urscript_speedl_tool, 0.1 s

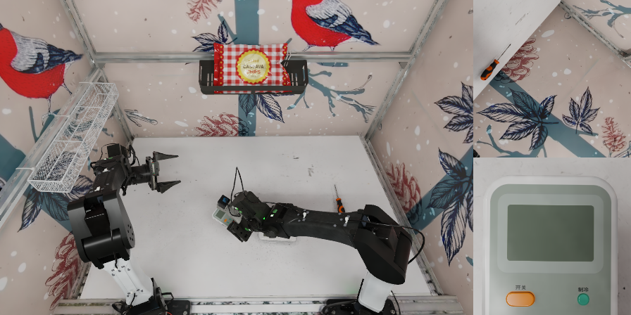R -6 804 383, -48 80 36, 53 -6 85, 56. L -203 677 515, 89 26 38, -5 -76 64, 83. Camera 885, 0 77 64, 100 0 0

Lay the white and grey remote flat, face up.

speedl(in_tool([-0.041, -0.027, 0.085, 0.04, -0.17, 0.21]), a=5) # right
rq_move(141) # right
speedl(in_tool([0.000, 0.000, 0.000, 0.02, -0.02, -0.01]), a=5) # left
rq_move(24) # left
